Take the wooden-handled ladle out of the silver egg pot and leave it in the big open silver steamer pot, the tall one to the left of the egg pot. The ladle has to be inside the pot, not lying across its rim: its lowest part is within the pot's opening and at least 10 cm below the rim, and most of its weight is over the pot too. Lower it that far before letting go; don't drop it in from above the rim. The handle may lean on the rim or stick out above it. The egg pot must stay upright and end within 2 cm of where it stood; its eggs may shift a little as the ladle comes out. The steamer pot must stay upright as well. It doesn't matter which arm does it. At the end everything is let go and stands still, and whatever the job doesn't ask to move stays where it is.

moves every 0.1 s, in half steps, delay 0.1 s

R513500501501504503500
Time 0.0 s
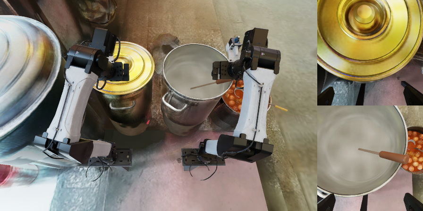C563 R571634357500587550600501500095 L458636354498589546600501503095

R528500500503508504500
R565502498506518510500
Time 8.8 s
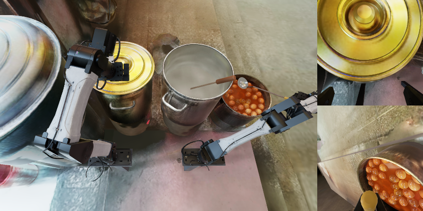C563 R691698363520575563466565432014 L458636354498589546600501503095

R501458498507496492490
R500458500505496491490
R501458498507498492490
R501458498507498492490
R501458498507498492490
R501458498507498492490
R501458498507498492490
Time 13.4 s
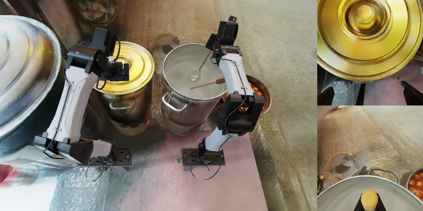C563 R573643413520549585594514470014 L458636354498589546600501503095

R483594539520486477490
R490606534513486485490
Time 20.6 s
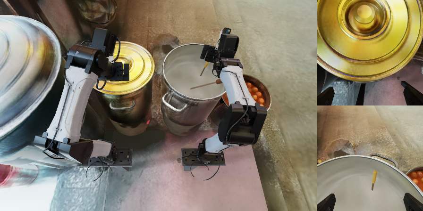C563 R573647402513554583598508480094 L458636354498589546600501503095

R493494492
R497492494
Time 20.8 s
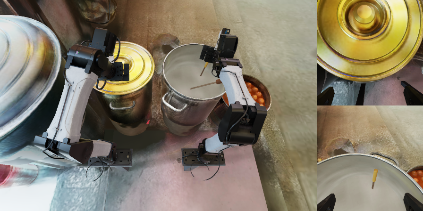C563 R572648402513556582598508480094 L458636354498589546600501503095

R500488496
R501488498
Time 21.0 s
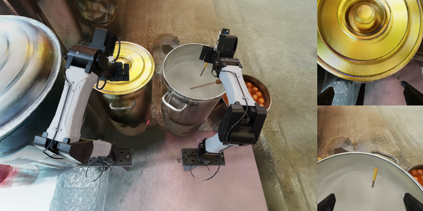C563 R572648401513556582598507480094 L458636354498589546600501503095

R500490500
R500492500
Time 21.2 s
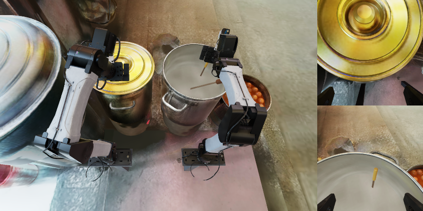C563 R572648401513556582598507480094 L458636354498589546600501503095

R500494500
R500494500
R500494500
R500494500
R500494500
R500494500
R500494500
R500494500
R500494500
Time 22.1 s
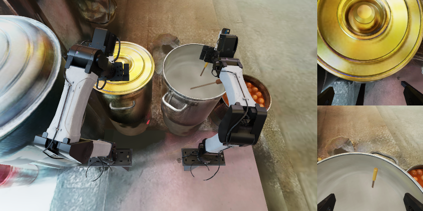C563 R572647401513556582598508480094 L458636354498589546600501503095

hold
hold
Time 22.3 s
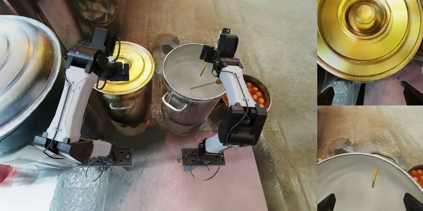C563 R572647401513555582598508479094 L458636354498589546600501503095

hold
